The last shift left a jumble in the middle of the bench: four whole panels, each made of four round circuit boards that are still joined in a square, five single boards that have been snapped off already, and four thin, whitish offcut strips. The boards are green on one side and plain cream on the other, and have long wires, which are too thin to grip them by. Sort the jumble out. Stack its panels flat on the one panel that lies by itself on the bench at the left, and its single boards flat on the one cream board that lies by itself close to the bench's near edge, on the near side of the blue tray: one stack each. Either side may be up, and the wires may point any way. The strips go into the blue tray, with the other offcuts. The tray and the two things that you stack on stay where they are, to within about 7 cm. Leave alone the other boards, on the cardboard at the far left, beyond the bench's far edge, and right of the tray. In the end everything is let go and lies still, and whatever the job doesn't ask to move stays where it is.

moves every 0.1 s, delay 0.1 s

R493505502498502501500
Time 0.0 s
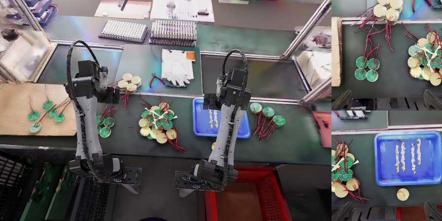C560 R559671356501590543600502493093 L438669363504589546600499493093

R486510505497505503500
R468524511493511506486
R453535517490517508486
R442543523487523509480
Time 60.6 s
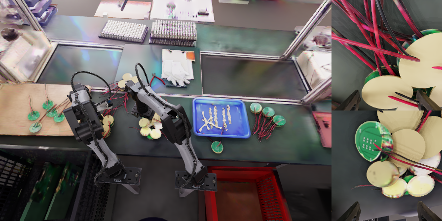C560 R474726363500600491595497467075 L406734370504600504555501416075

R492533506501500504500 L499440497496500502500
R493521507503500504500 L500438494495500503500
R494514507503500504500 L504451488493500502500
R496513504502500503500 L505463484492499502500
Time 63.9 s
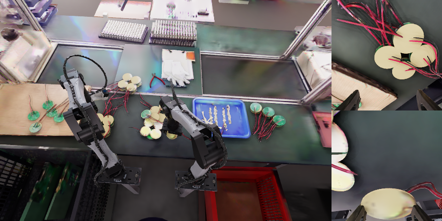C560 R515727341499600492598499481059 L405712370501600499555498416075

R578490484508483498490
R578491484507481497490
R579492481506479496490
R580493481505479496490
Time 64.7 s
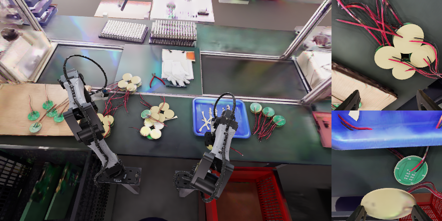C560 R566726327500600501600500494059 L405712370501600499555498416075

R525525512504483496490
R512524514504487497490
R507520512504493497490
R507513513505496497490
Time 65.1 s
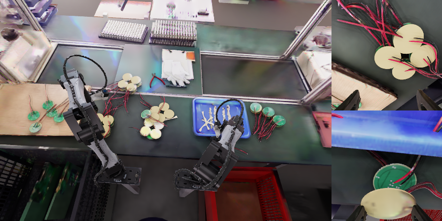C560 R573735327500600500600500507059 L405712370501600499555498416075

R506509512505497497490
R505504509504498498490
R504500508503498498490
R502497506503498498490
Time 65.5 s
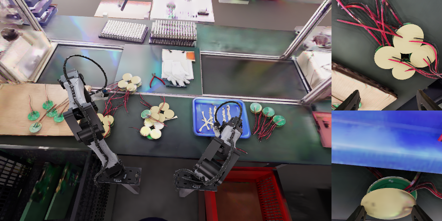C560 R574739328501600502600499509059 L405712370501600499555498416075

R502497506503498498490
R502497506503498498490
R502496506503498498490
R502496505503498499490
R502497505503498499490
R502497505
R501497503
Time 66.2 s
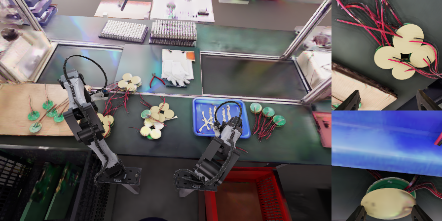C560 R575739329502600503599497510059 L405712370501600499555498416075

R498497500
R498498498
R498498498
R498499497
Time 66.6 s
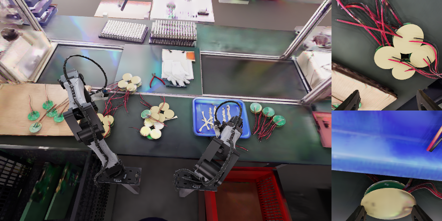C560 R575739331503600506599496511059 L405712370501600499555498416075

R498499497
hold
hold
hold
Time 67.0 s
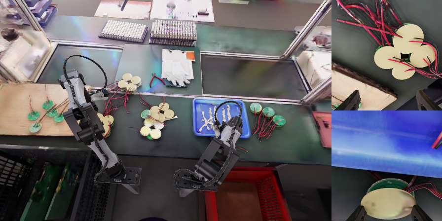C560 R575739330502600504599498511059 L405712370501600499555498416075

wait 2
R502499502
R501499501
R501499501
R501499501
R501499501
R501498501500501499518
R501497501500501499518
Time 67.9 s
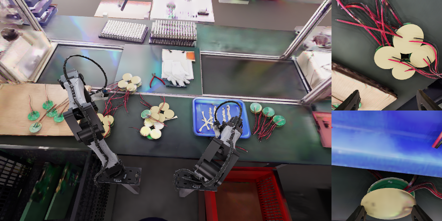C560 R575739330502600504599498511060 L405712370501600499555498416075

R501488500500501500514
R500480499
R496460500499494500500
R491445499498488500500
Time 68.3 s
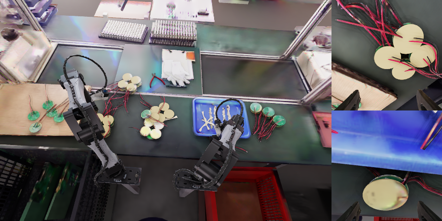C560 R576734331503600506599496511076 L405712370501600499555498416075

R465452507497479501500
R440468513494472502500
R421490515491470503500
R421499517491475502500
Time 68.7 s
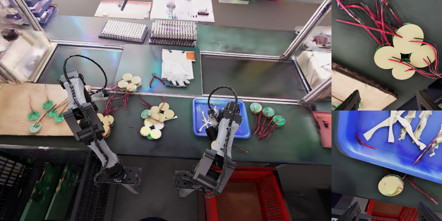C560 R565718339503599510593493535076 L405712370501600499555498416075

R426502522494480500500
R428502527496482499500
R429502531497482498500
R430501533498482498500
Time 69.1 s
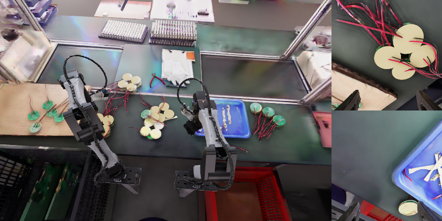C560 R538716348498600506577498564076 L405712370501600499555498416075

R430502534499482498500
R430503533499481497500
R430504533499480497500
R430504533499479497500
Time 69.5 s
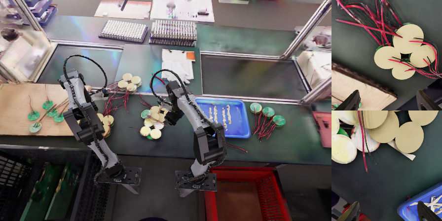C560 R512715361496600506559497581076 L405712370501600499555498416075

R431505532499477496500
R431506530499476496500
R438508525499477495500
R447510520498478494500
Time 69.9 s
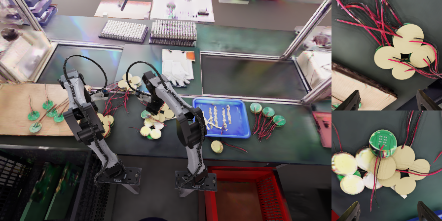C560 R487713376494599508539495592076 L405712370501600499555498416075

R466511511497483494500
R480512506496487493500
R495514498495492493500
R501514496496495494500
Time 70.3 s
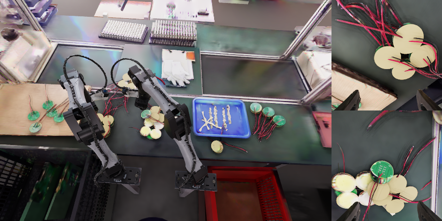C560 R473712383492599509524493597076 L405712370501600499555498416075

R504516494496497494500
R503515496497497495500
R502515496497498495500
R502515497497498495500
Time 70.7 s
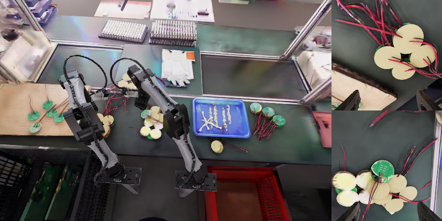C560 R473712382494600507522494597076 L405712370501600499555498416075

R502515498497498496500
R501512499498499497500
R501506500
hold
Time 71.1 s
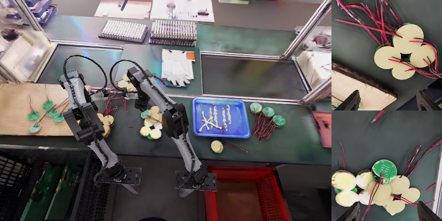C560 R474715381497600504520496598076 L405712370501600499555498416075

hold
hold
hold
hold
